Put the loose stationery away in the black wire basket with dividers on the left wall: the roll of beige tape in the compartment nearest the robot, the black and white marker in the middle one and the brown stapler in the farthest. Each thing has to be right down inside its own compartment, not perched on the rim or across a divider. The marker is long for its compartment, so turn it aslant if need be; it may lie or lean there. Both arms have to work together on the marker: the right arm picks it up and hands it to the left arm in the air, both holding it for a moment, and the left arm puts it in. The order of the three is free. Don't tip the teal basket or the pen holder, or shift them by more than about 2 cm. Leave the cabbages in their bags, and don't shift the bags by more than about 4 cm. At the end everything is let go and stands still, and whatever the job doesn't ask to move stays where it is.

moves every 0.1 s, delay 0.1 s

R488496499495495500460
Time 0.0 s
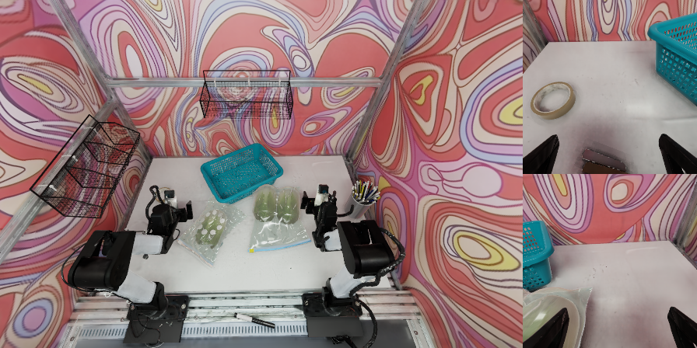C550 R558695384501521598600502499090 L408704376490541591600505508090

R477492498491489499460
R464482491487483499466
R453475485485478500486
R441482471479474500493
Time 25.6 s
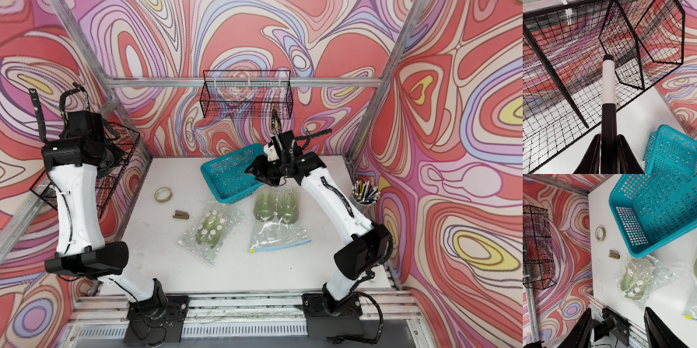C550 R489646368429563531566575501045 L376628367457575550552475582013

L469534528493494492490
L480529522494496493490
L484525519496497493490
L486520515497498494490
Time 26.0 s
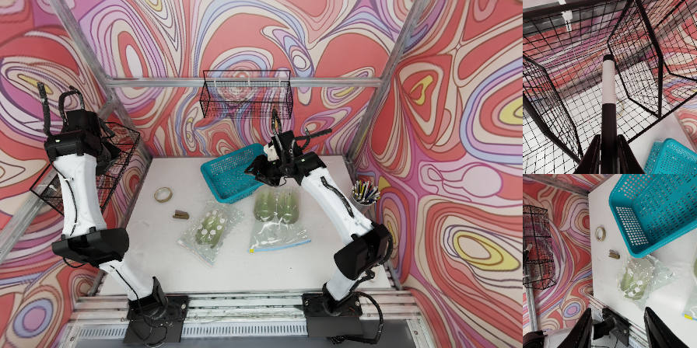C550 R489646368429563531566575501045 L367637373459580543545477586013

L484518515498497494490
L485520514497497495490
L487521512496498495490
L490519510497498495490
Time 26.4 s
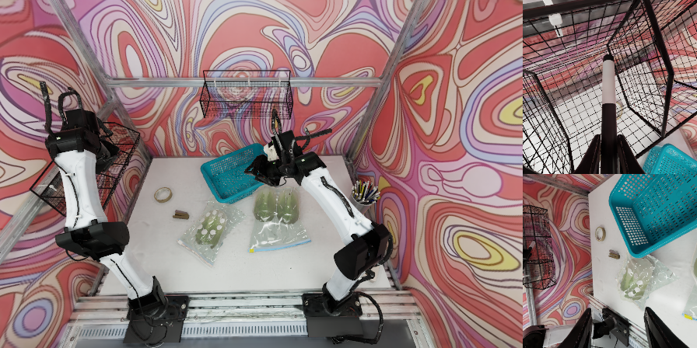C550 R489646368429563531566575501045 L363640377460582541542476588013

L490516509498498496490
L490516508497498496490
L490515509497499496490
L490516510497499496490
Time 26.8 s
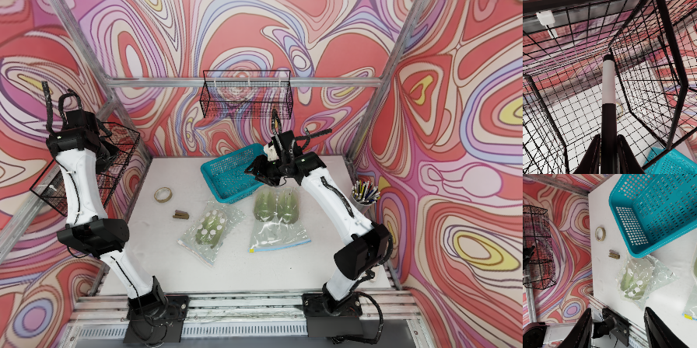C550 R489646368429563531566575501045 L361641379461583541540475588013

L491518508497499496490
L493517506497499496490
L494514505497499497490
L495514505497499497490
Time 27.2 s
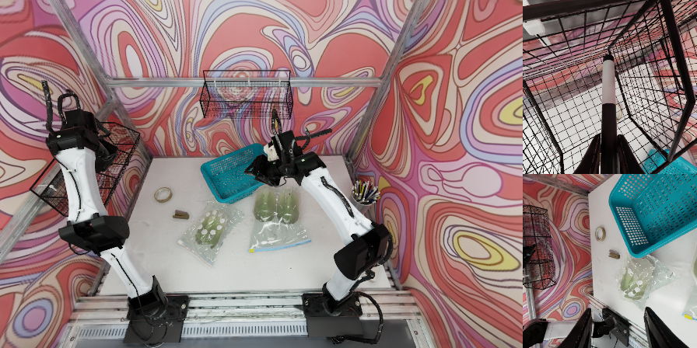C550 R489646368429563531566575501045 L360642379462583540539475588013

L495514505497499498490
L496513504497499498490
L496512503497499498490
L495512503497499498490
L495512503497499498490
L495512503497499498490
L496512503497500498490
L496512503497500498490
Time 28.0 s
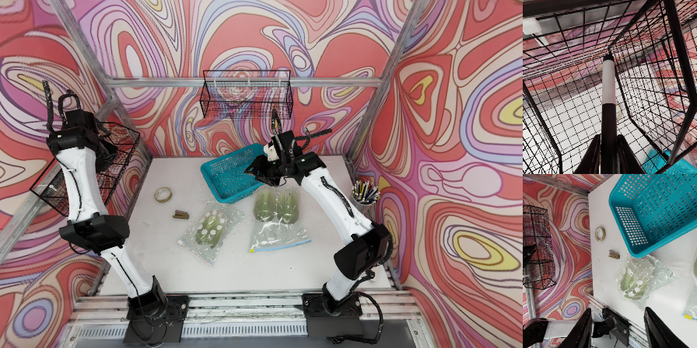C550 R489646368429563531566575501045 L360643380463584540539475589013

L496511503498500498490
L497509503
L497509503
L497509503
L497509503
L497509503
L497509503
L497509503
L497509503
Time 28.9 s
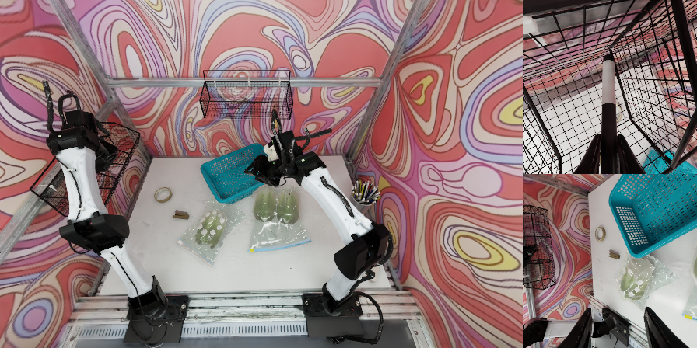C550 R489646368429563531566575501045 L360644380463584540538475589013

L498509503
L498509503
L498509503
L498508503
L498507503
L498506503
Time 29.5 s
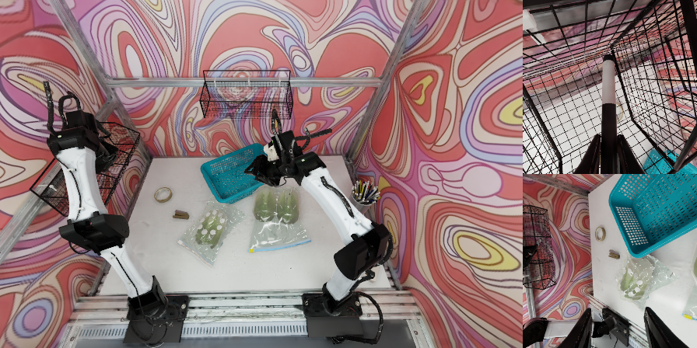C550 R489646368429563531566575501045 L360644380463585539538476589013

L498506503
L498506503499500499517
L498506503499500499517
L498506503499500499514
L498505503
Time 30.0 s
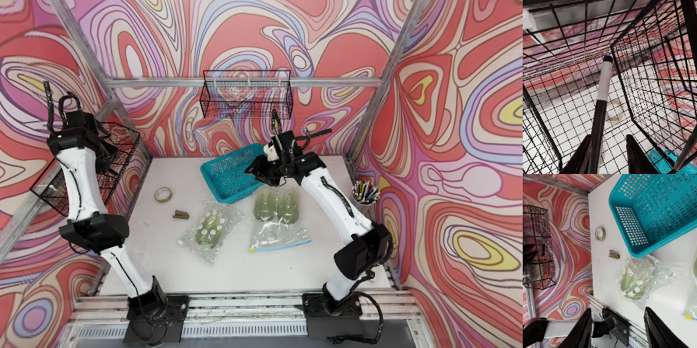C550 R489646368429563531566575501045 L360644380463585539538476589029

L498506503
L498505503
L498503502
L498502502
